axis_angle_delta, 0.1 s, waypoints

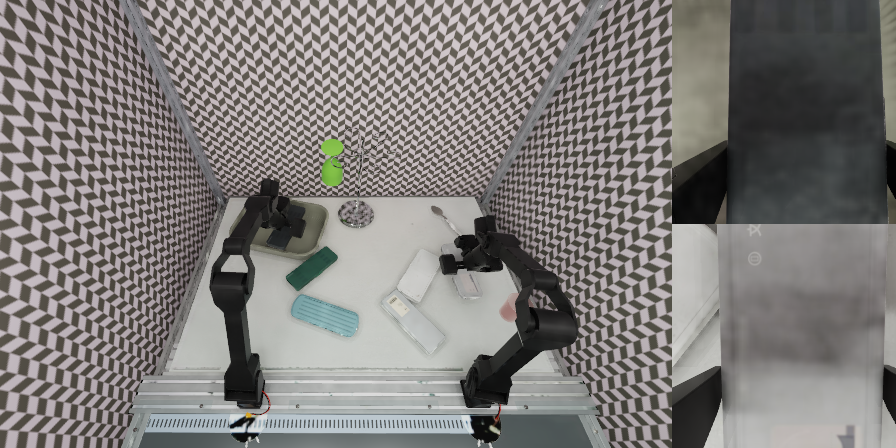R 353 -349 64, 26 2 -97, 8 -100 0, 74. L 503 259 104, 41 -13 -90, -32 -95 -1, 68. Camera -124 69 877, 64 1 -77, 0 -100 -1

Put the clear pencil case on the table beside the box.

right position: -0.5 -3.4 -1.5; rotation: 0.03 -0.05 -1.00 1.9; gripper: 3.3
left position: 4.5 2.2 -2.9; rotation: -0.02 0.04 1.00 2.6; gripper: 2.7
